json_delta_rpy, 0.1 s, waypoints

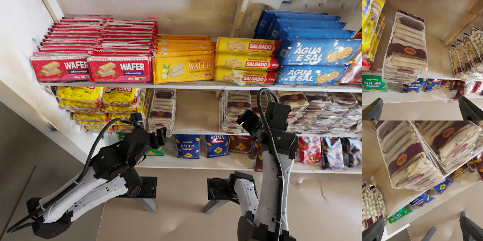R 205 -255 262, 68 -3 -73, -47 -78 -41, 92. L 182 130 227, 83 -30 -47, -8 -90 43, 92. Camera -173 23 852, 55 0 -84, 2 -100 2

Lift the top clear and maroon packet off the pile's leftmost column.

{"right": {"position": {"x": 7.5, "y": 7.4, "z": -22.6}, "rotation": {"roll": 20.6, "pitch": -5.8, "yaw": -23.3}}, "left": {"position": {"x": -4.8, "y": -25.7, "z": -20.7}, "rotation": {"roll": -15.5, "pitch": -0.9, "yaw": 16.4}}}
